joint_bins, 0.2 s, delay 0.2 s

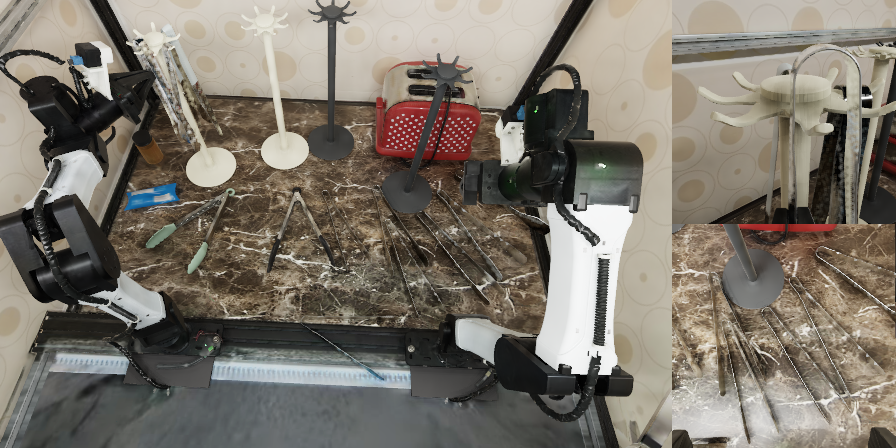R joints 1 68 102 -94 1 0, 212 -303 340, 49 1 -87, 2 -100 0, 91. L joints 25 89 64 29 59 -2, 445 355 341, 82 -57 3, -56 -83 -1, 3. Camera -158 -40 862, 48 0 -88, 4 -100 2

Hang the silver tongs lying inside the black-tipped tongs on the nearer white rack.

128 128 128 128 128 128 255 128 128 128 128 128 128 0
